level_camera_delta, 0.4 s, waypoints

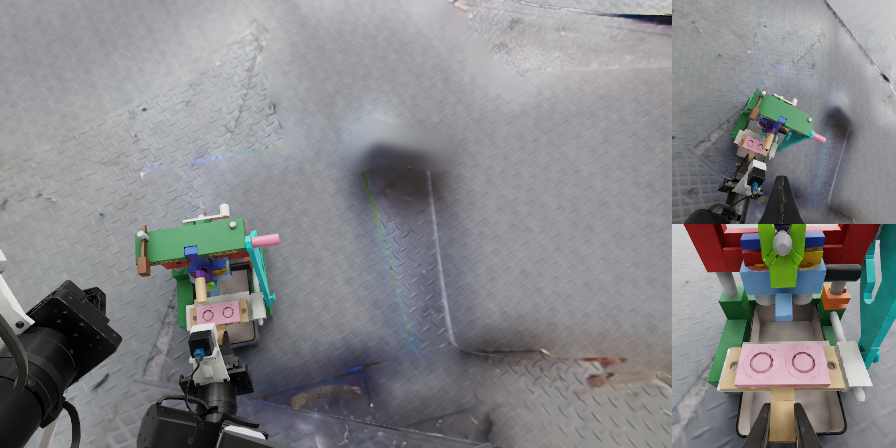R -195 789 95, -15 48 86, 99 3 16, 18. L -238 448 94, -4 73 68, 79 -39 47, 0. Camera 875, 0 93 36, 100 0 0

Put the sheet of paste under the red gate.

R498499515502500498482 L500500500500500500500
